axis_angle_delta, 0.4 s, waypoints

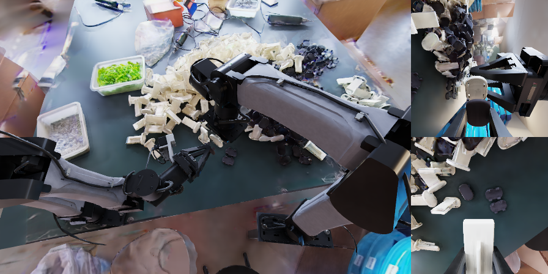R 229 -85 154, 11 4 -99, -63 -77 -10, 30. L 171 -39 157, 73 -68 -2, -4 -7 100, 27. Camera -44 -80 628, 48 8 -87, 8 -100 -5

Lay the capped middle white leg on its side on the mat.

right position: 0.0 0.0 -0.1; rotation: -0.80 0.55 -0.25 0.1; gripper: 1.9
left position: 0.5 -0.3 -0.2; rotation: 0.81 -0.42 0.42 1.2; gripper: 2.2
